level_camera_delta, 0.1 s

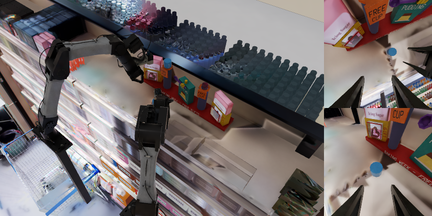R -22 966 846, -8 52 85, 99 -1 10, 59. L -114 861 948, 36 92 13, 43 -4 -90, 59. Camera 1023, 0 75 66, 100 0 0

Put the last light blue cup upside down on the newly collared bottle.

R494501511503496501499 L500500501500500500501
